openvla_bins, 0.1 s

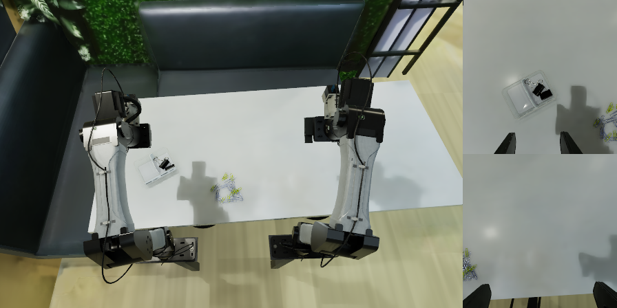R 265 -65 768, 1 -1 100, 100 -3 -1, 92. L -272 -51 805, 0 -3 100, 100 -5 0, 41. Camera 965, -2 -46 -89

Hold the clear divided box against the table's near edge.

128 128 128 128 128 128 255 131 132 147 125 123 118 77
